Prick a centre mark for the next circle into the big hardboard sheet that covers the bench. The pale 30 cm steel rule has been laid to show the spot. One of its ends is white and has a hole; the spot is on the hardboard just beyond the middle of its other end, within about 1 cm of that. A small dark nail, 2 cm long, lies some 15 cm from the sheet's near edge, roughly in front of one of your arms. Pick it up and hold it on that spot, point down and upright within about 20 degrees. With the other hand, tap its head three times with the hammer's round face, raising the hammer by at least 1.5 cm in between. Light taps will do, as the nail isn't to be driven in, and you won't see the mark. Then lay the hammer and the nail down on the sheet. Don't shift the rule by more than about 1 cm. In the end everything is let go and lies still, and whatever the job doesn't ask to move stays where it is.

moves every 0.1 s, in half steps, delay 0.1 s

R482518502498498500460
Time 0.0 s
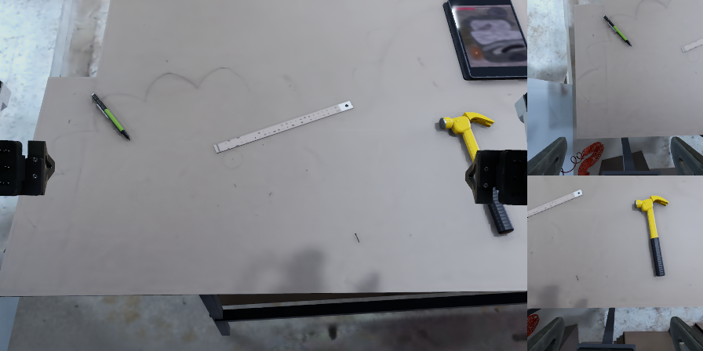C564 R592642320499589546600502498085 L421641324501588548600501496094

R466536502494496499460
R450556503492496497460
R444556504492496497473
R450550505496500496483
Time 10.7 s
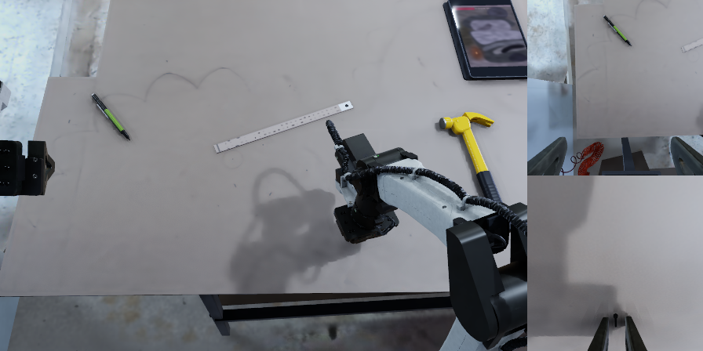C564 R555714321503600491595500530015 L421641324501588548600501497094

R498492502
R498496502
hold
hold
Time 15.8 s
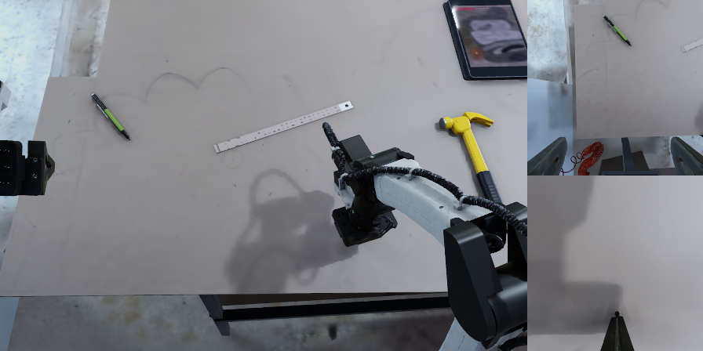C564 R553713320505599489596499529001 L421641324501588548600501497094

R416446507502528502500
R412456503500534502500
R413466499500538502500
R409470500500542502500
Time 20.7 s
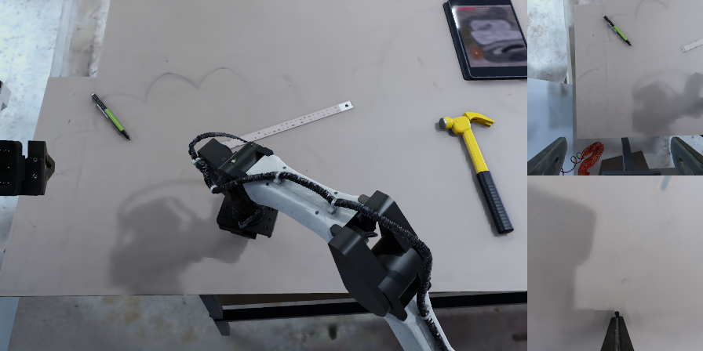C564 R501714323498600491596499473017 L421641324501588548600501496075

R500482498500500500540 L500500500500500500460
R502472498500500500519 L500500500500500500473
R512450503502498500510 L518508500498500500483
R526432503504498498500 L536518500
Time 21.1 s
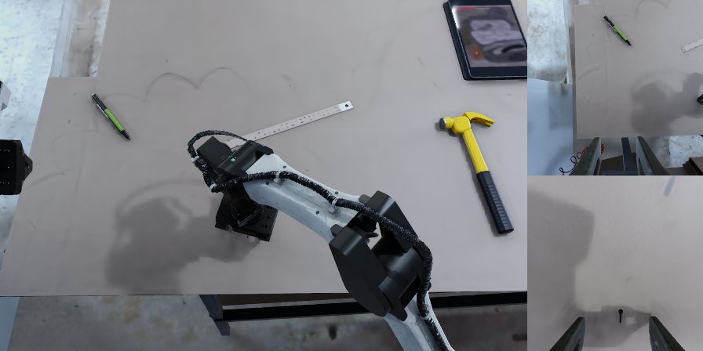C564 R500713324497600492596501473057 L421641324501588548600501496029

R553424506508494495500 L552528498496500500500
R576414514512492497500 L556526500498498502500
R591408522518490496500 L551516503502494502500
R605418523519488494500 L551512503504492502500
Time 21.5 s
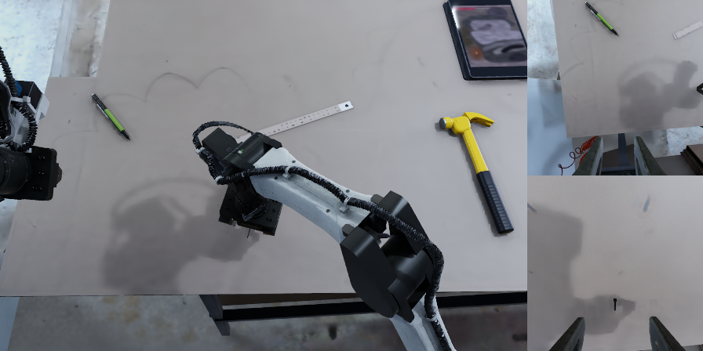C564 R505705327496600495596503474057 L432647323504591541599500490029

R607436521519486492500 L549516503504490502500
R609450519517484490500 L551518503504490502500
R580462516515486492500 L531510505506488501500
R575460524519486494500 L529508507506488501500
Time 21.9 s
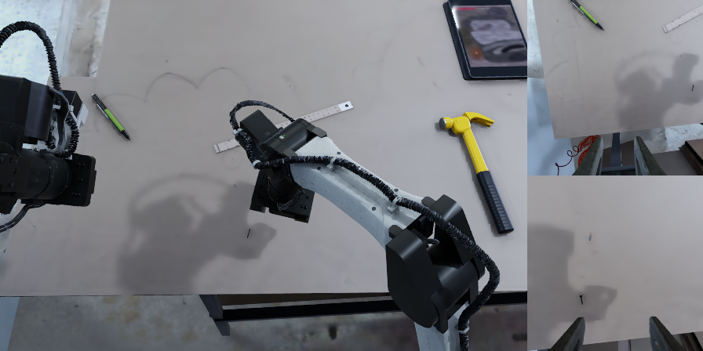C564 R519699330498600500597502477057 L442652322504592538599501488029

R577460528522484496500 L535514508504490502500
R592458530524484497500 L547522507500492502500
R575460528522488498500 L537518508500492502500
R574462530522488498500 L534524513498490502500
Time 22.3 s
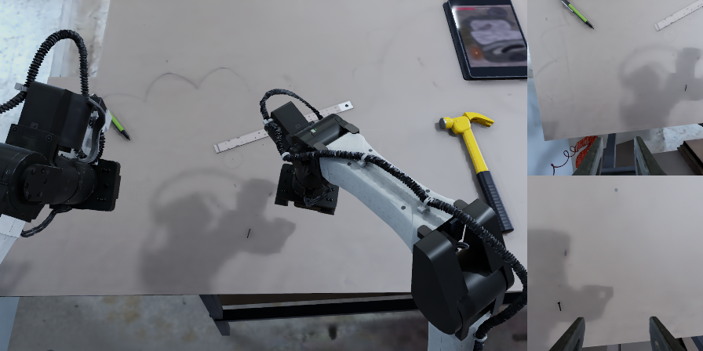C564 R531697333499600505598502480057 L449654322504593538599501487029

R576466530522486498500 L537530512496492502500
R588468531524484495500 L549538511494494503500
R573468526522488496500 L539530510496494502500
R573466528524488495500 L537530510496492502500
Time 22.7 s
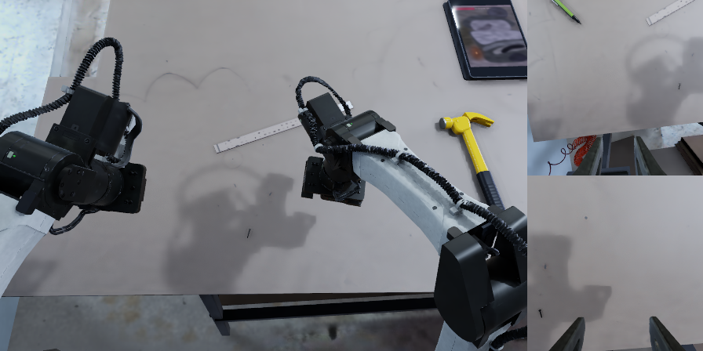C564 R542695337499599511599503483057 L457659322504594534599501486029

R574468530524486497500 L539532510496492504500
R586470531524484495500 L551540509492496505500
R571470527522488496500 L537532508494496505500
R567472527522486496500 L535532508494494503500
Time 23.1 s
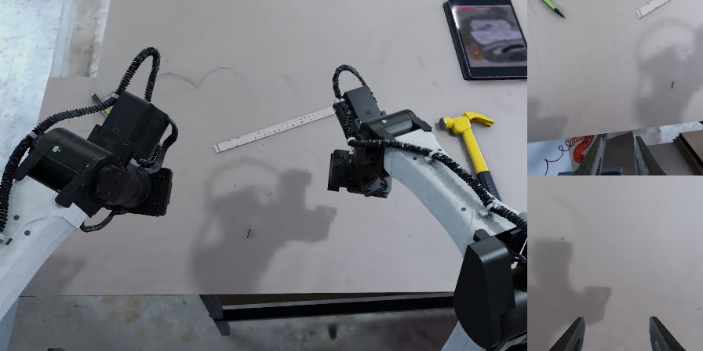C564 R553694342499599517599503486057 L464664322503596529599502485029

R571474527524484495500 L537532508494494503500
R582474530524484497500 L551540507492496503500
R569472525522488498500 L539532508494498503500
R563470529522486500500 L539530510494496503500
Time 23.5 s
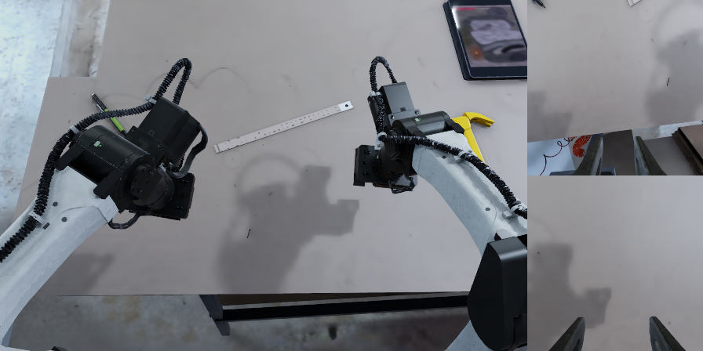C564 R566694346500597523599502489057 L471671322501597524599503484029

R561472530524484499500 L543528509494498501500
R572474531524482499500 L555536508492498501500
R559474524522486500500 L547524509
R557474526524484499500 L547522509494498499500
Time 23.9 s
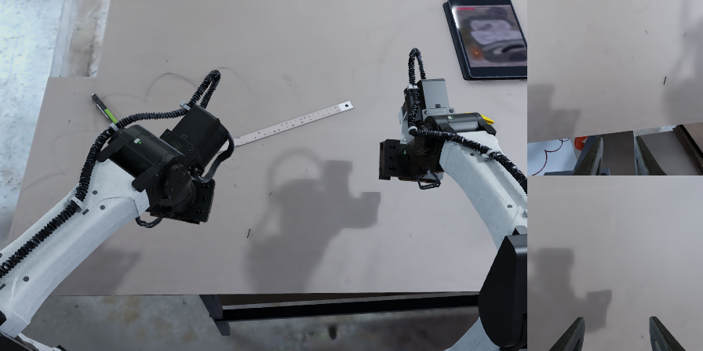C564 R577694350500596527600502492057 L477677322499598519598505482029

R558474530524482499500 L549524509492498497500
R570476533526482499500 L559534508488500497500
R559476528524486499500 L547530503490500497500
R556482530524486497500 L546532501488500497500
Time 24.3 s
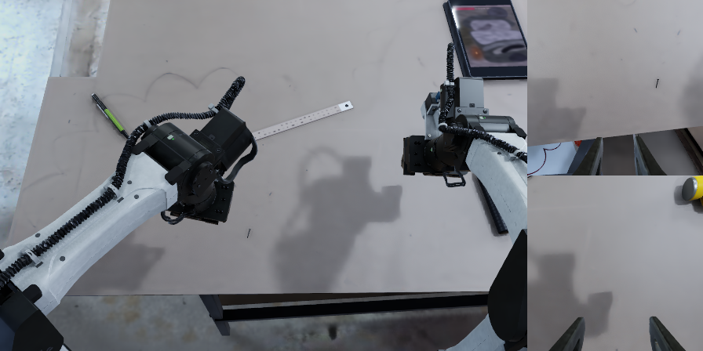C564 R589693354499594535600503496057 L483683323498599513598505480029

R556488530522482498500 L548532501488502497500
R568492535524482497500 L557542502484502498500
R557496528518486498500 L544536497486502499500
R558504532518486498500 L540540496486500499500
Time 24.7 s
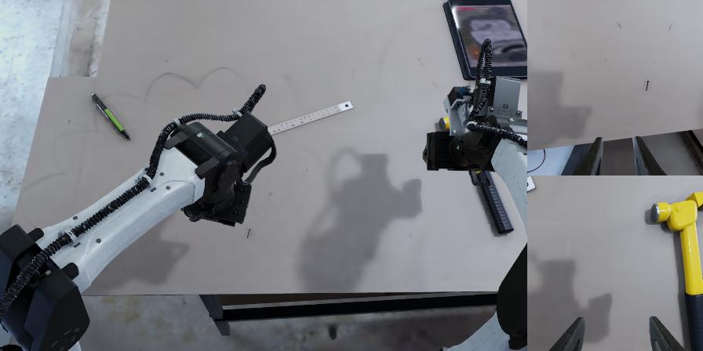C564 R598693356498592540600502499057 L489688323497600507597505478029

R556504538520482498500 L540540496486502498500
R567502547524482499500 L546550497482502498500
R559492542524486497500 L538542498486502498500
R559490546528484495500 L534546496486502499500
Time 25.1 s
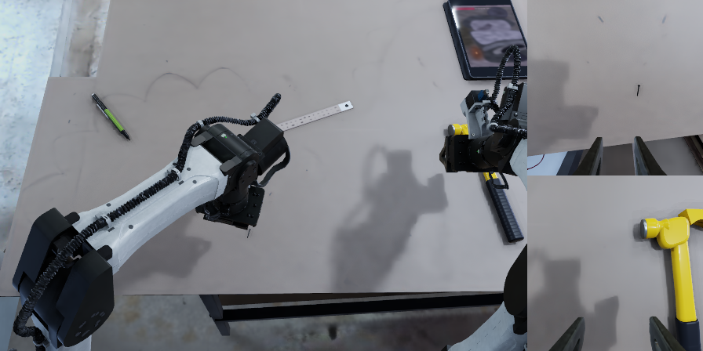C564 R608698359496591542600504502057 L494696323497600501597503476029

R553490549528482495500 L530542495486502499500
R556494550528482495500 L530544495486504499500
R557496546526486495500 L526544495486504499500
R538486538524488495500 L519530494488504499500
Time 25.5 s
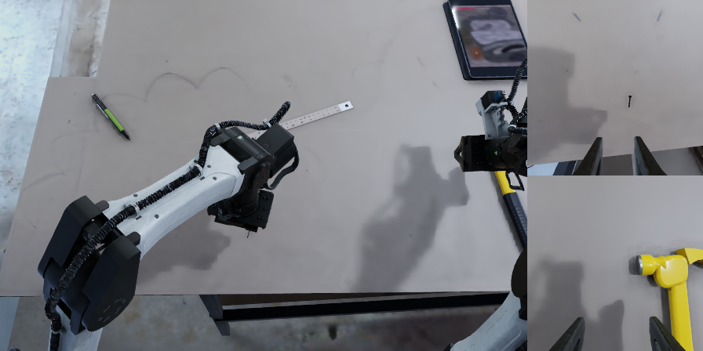C564 R616702362494588547600503506057 L497703323496600496597503475029

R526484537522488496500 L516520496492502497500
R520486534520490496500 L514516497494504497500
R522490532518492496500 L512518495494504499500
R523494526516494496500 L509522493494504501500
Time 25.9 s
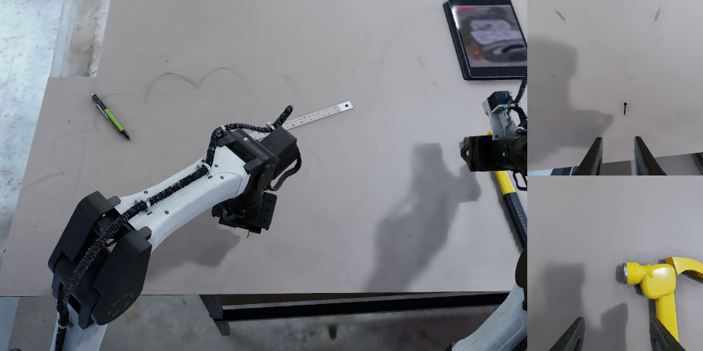C564 R619704364493586550600503509057 L499704324497600495597501475029

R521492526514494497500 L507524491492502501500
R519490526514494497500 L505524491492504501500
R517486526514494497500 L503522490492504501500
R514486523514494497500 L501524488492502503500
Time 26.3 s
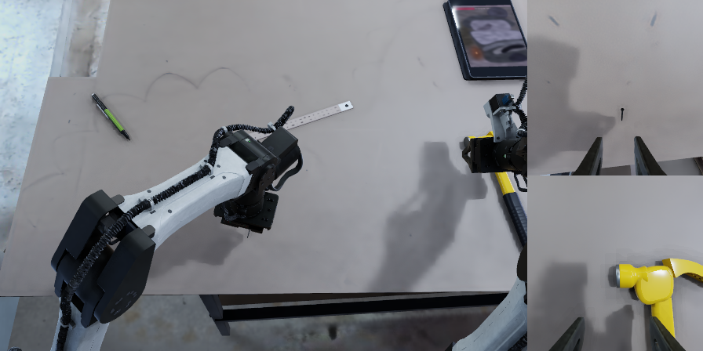C564 R621706365492586550599503510057 L499706324498600495597501475029

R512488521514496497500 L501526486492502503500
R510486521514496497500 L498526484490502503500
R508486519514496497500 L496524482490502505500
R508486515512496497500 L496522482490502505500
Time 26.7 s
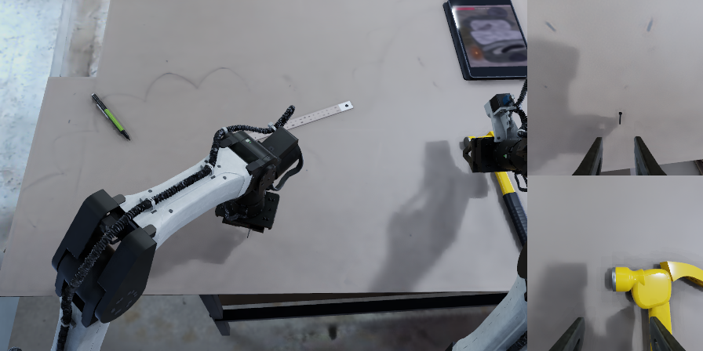C564 R622707366493586551599502510057 L500706325499600496597500475029

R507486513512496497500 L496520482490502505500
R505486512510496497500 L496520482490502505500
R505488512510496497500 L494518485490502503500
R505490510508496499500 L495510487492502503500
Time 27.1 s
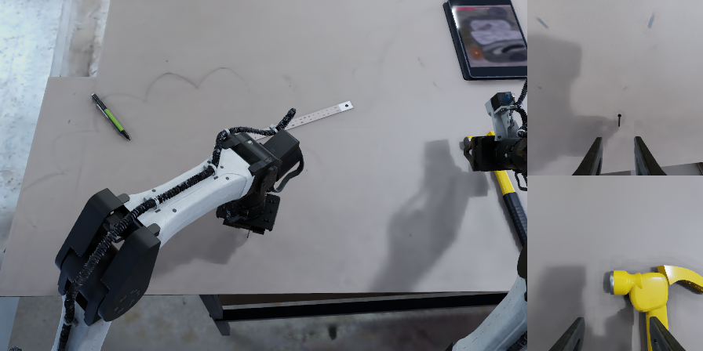C564 R622706367493584553599501510057 L500709324498600493597501474029

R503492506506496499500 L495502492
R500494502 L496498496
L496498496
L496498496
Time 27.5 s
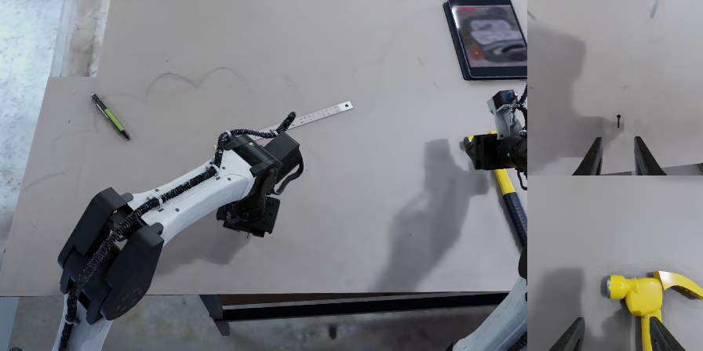C564 R623705368493583555599501512057 L500709323498600492596500474029

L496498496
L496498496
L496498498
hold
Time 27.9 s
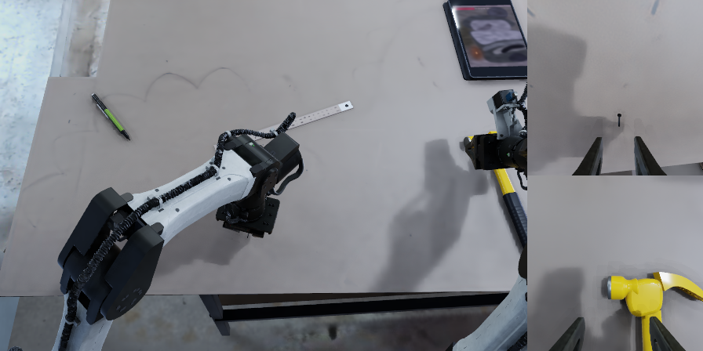C564 R623705368493583555599501512057 L500709323497600491596501473029

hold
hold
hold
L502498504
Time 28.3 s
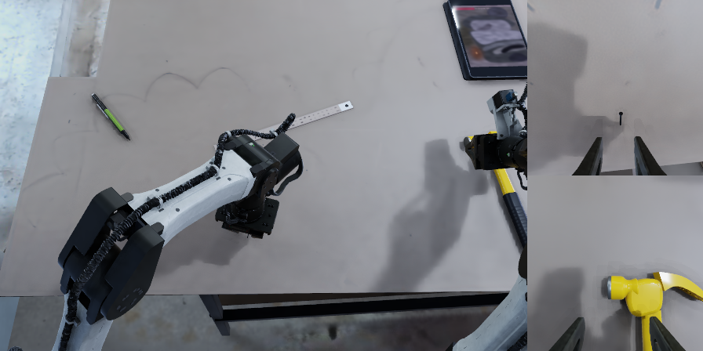C564 R623705368493583555599501512057 L499709322497600491596501473029

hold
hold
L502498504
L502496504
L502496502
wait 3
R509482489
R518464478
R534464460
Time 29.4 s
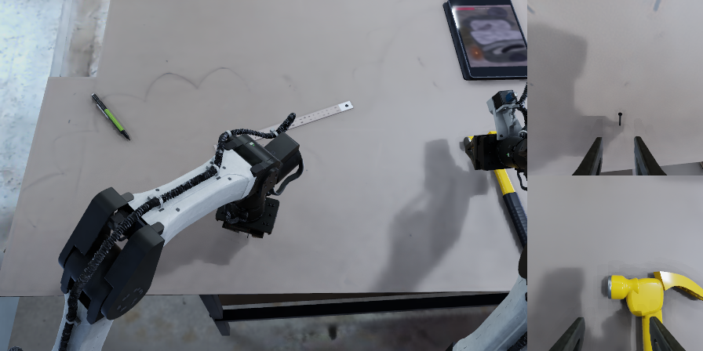C564 R623705367492583555599501512057 L499709322497600491596501473029

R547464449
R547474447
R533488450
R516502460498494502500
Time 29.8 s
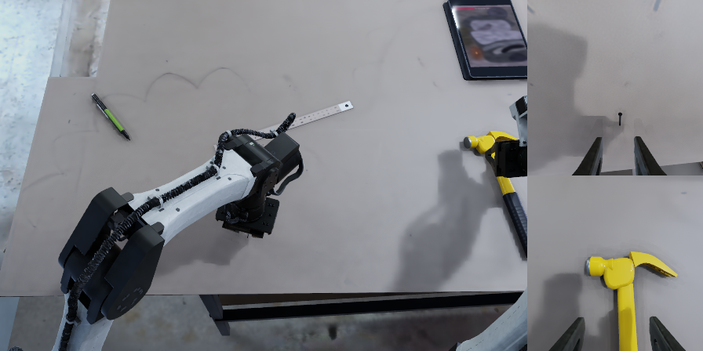C564 R632701360495583556600500510057 L499709322497600491596501473029

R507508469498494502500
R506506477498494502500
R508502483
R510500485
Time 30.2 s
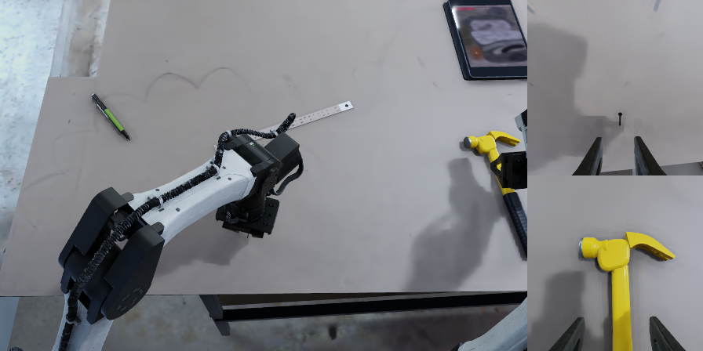C564 R633703357493583555599501511057 L499709322497600491596501473029

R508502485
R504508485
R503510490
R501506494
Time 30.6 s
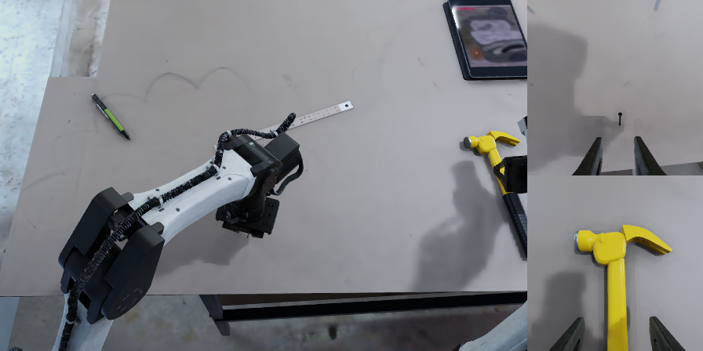C564 R634705354492584554599501512057 L499709322497600491596501473029

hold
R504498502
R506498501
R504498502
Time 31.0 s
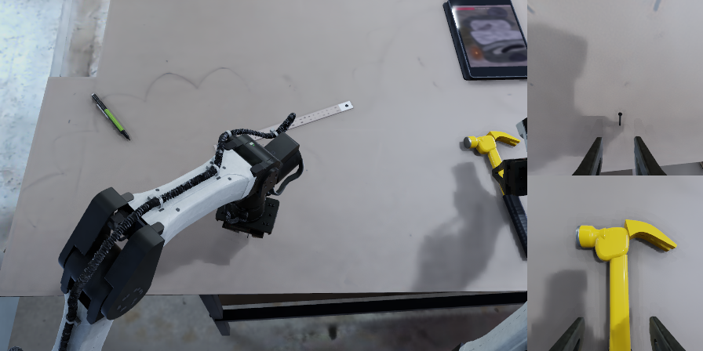C564 R634705354492584554599502512057 L499709322497600491596501473029

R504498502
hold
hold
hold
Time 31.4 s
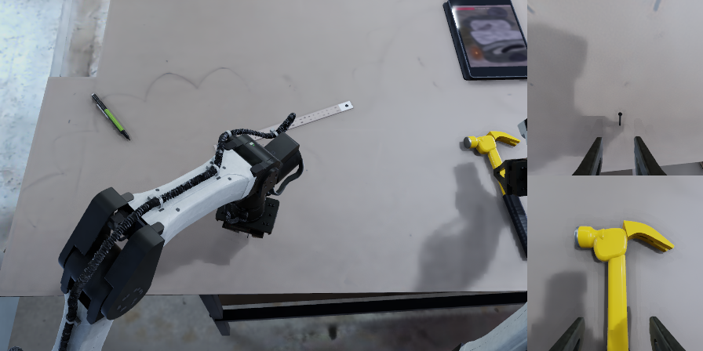C564 R634705354492583555599501513057 L499709322497600491596501473029

hold
hold
R500516502 L502506502502500500487
R500526502 L504510504502500498487
R500532502 L504512504502502498493
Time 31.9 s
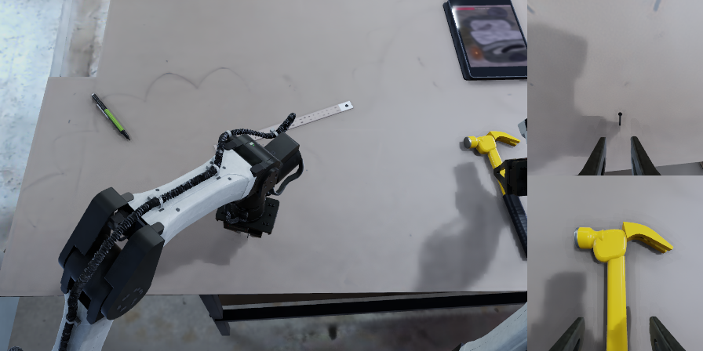C564 R634705354492583556599501513057 L499709322497600491596501473016

R500536502 L504516504
R500538502 L504520504
R500542500 L504522504
R498546498 L504524504
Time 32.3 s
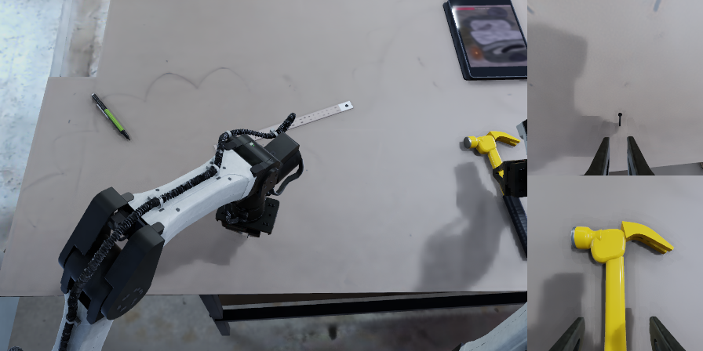C564 R635707355493582557599500513057 L499710322497600491596501473016

R498544498 L506524503
R498540498 L504524504
R498538500 L504526504
R498532500 L504526504
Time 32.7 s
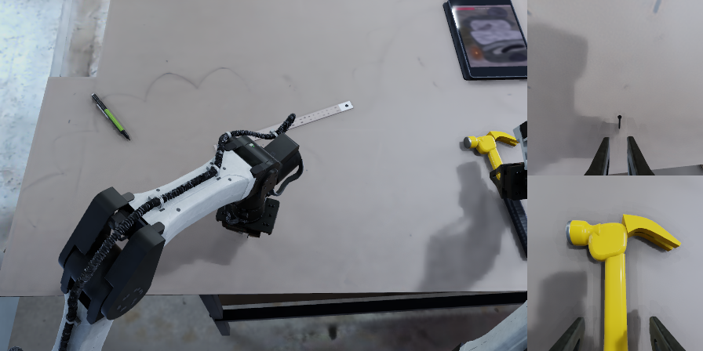C564 R635710355493582557599500513057 L500710323497600492596500473016

R498530498 L504524504
R498528496 L504522504
R496528496 L504522502
R496528496 L504522502
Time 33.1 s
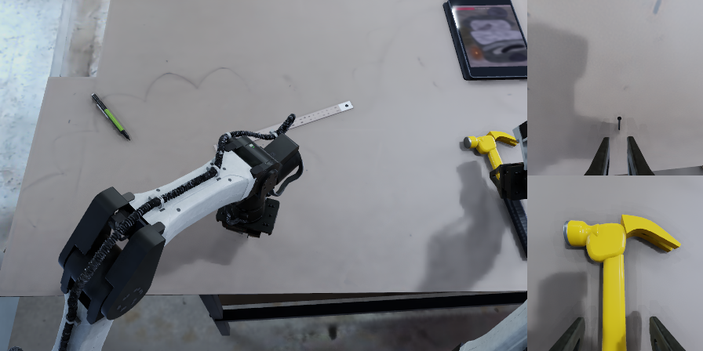C564 R635710355493582557599499513057 L500710323497600492596500473016

R496528496 L504522502
R496524496 L502520502
R498514496 L502518500
R498504498 L500514500
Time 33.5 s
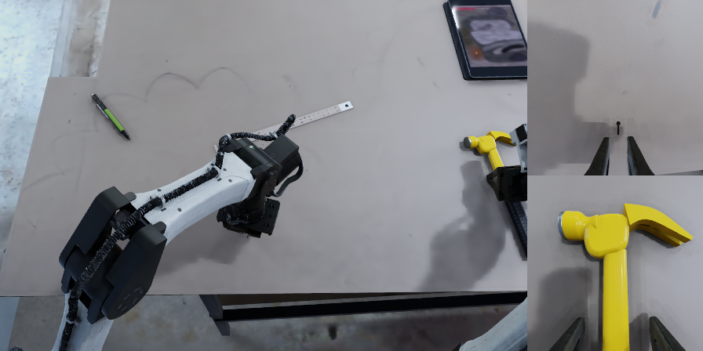C564 R634713354492583555599501513057 L500712323498600492596500473016

L500508498
hold
hold
hold
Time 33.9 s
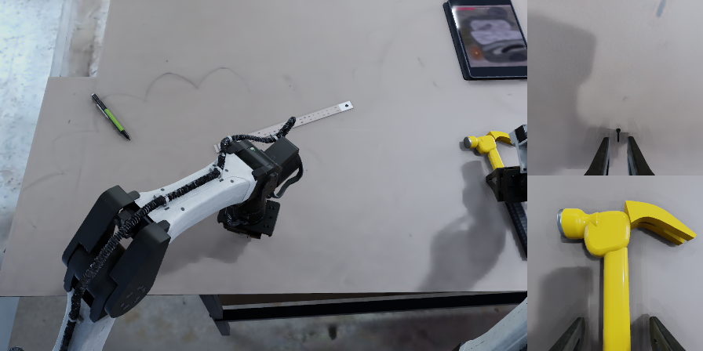C564 R634713354492583555599501513057 L500713323498600492596500473016

R500500500500500500460 L500504498
R500500500500500500460 L498510496498500502500
R500500500500500500462 L498514496
R500500500500500500478 L498512496
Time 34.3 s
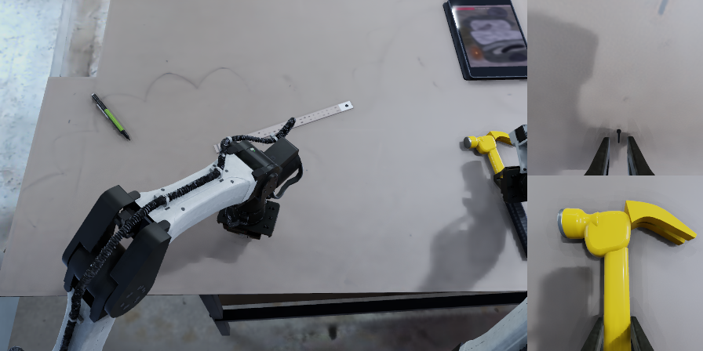C564 R634713354492583555599501513022 L500714323497600492596500473016

R500500500500500500479 L498508498
R500500500500500500479 L500506498
L500506498
L500506498
L500506498
L500506498
L500506498
L500506498498500502495
L500506498498500502495
L498506498498500502495
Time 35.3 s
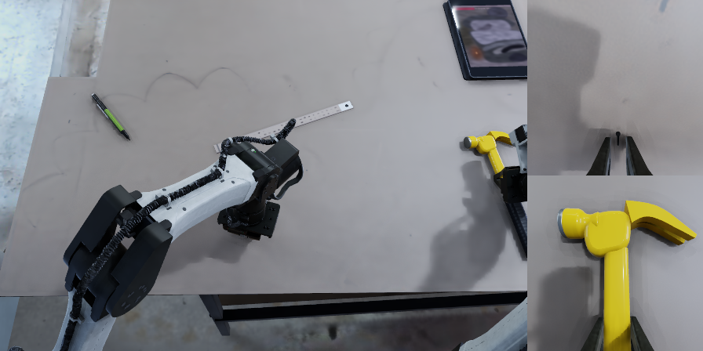C564 R634713354492583555599501513022 L500714323498600492596500472012

L496506498498500504495
L496506498498500504495
L496506498498500504495
L496506498
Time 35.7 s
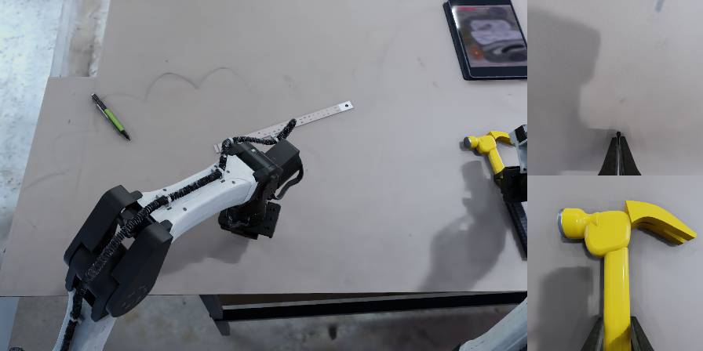C564 R634713354492583555599501513022 L500714323498600491596500472000

L496506498
L496506498
L496506498
L496506498498500502507
L496506498
L496506498
L496506498
L496506498
L496506498
L496506498
L496506498
R494476501 L494490503500500502490
R490450501 L492474505504502500500
R472428505506496495490 L489466513510504495500
R458406506509494491490 L486456520517508490500
R447386510513490487490 L484448524521510488500
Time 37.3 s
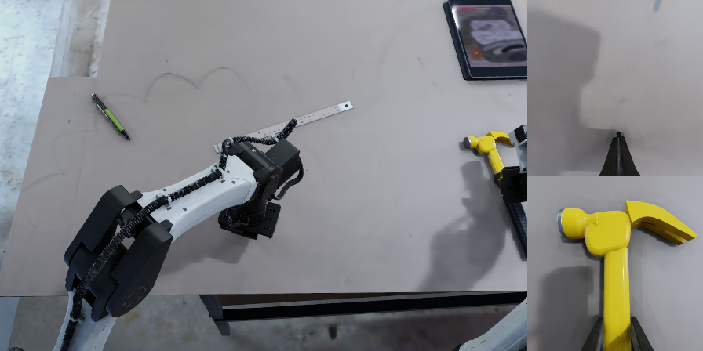C564 R632713353491584553599502514022 L500714323498600492595499470000

R438374519522486480490 L483442532526510483500
R439366529531486473490 L487436546532510478500
R443374528535486470490 L492430555538510476500
R443380534539486468490 L494428561541510473500
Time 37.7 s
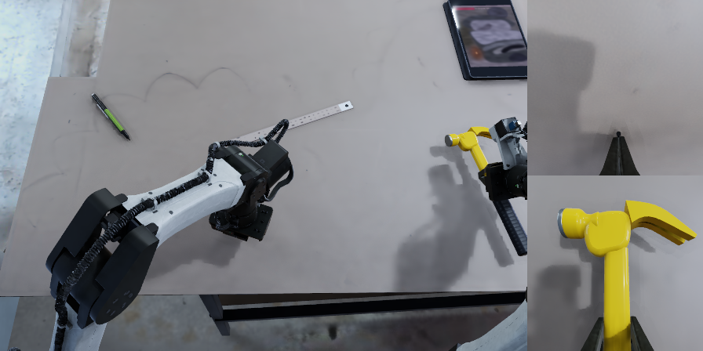C564 R619704352490583554597496523022 L496713323502600497594497465000

R446382542545484465490 L497430563541512473500
R451382547547486465490 L496434561539510474500
R447380552549486465490 L495436565541512473500
R446376556553486464490 L497436567541512473500
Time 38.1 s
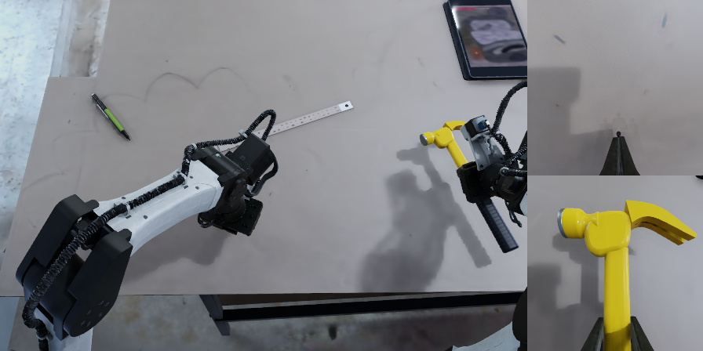C564 R606700353492580559594486532022 L494710328510599507591494459000

R449376554553486464490 L499434564541512473500
R447376554554486464490 L501432566543512471500
R446374556556486464490 L499432566543512471500
R446374556558486464490 L501430566543512469500
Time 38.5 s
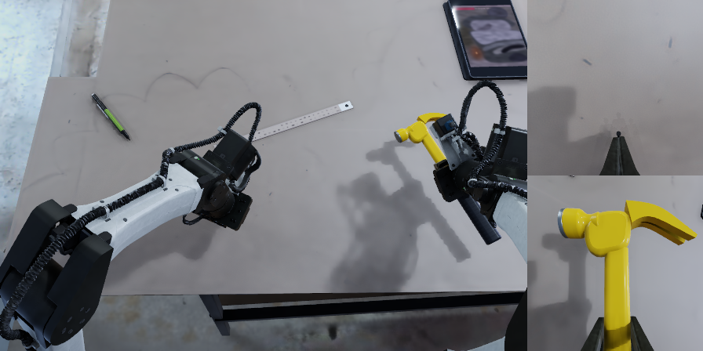C564 R594696354493576565587473540022 L490710333516597517588493454000

R442372558559486466490 L505430568543512467500
R440370559563486465490 L507430568543514467500
R444368560563488467490 L509428565543514467500
R440366559565488469490 L509426565543516467500
